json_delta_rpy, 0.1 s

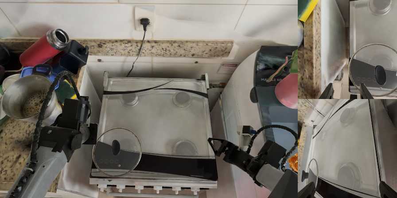R 262 -250 20, 66 53 -53, -1 -70 -71, 93. L 268 227 117, 42 13 -90, 2 -99 -13, 41. Camera 35 -4 779, 48 2 -88, 3 -100 -1

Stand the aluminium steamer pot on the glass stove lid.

{"left": {"position": {"x": 4.8, "y": 12.3, "z": 15.2}, "rotation": {"roll": 0.7, "pitch": 1.0, "yaw": -1.9}, "grip": 0.43}}
